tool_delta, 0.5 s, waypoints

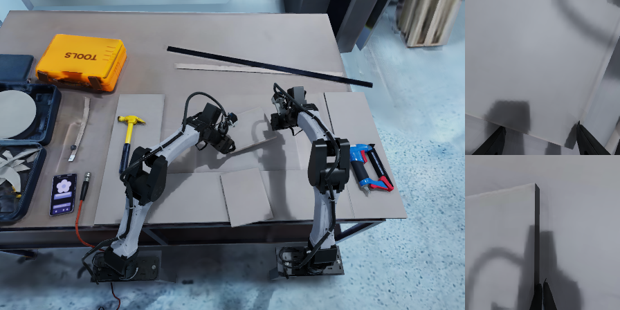R 182 925 635, -36 85 39, 92 23 33, 0. L -8 942 547, 51 84 20, 64 -22 -73, 68. Camera 985, 1 89 47, 100 -1 0

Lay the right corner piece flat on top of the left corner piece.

R465436473517501496500 L504569461491510511499
